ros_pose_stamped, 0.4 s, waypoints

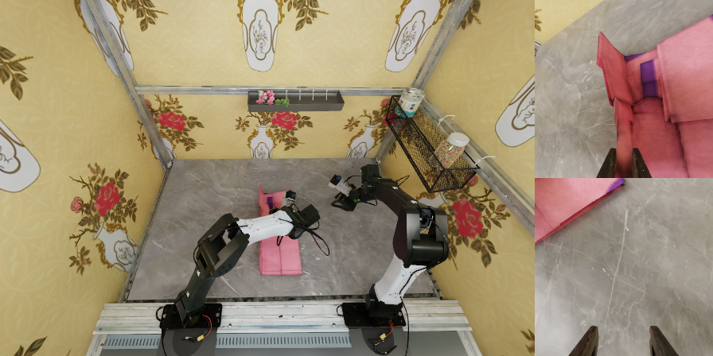R 406 -246 92, 32 51 -80, 83 -55 -2, 40. L 347 26 99, 73 37 -58, 1 -85 -53, 12. Camera -122 50 877, 64 0 -77, -1 -100 0
right_pose: {position: {x: 0.4062, y: -0.2459, z: 0.0922}, orientation: {x: -0.836, y: -0.445, z: -0.278, w: 0.158}}
right_gripper: {position: 0.0399}
left_pose: {position: {x: 0.3466, y: 0.0261, z: 0.0991}, orientation: {x: -0.882, y: 0.108, z: -0.382, w: 0.255}}
left_gripper: {position: 0.0116}

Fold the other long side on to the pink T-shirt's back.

right_gripper: {position: 0.0403}
left_pose: {position: {x: 0.3417, y: 0.0027, z: 0.0567}, orientation: {x: -0.859, y: 0.119, z: -0.380, w: 0.322}}
left_gripper: {position: 0.0000}
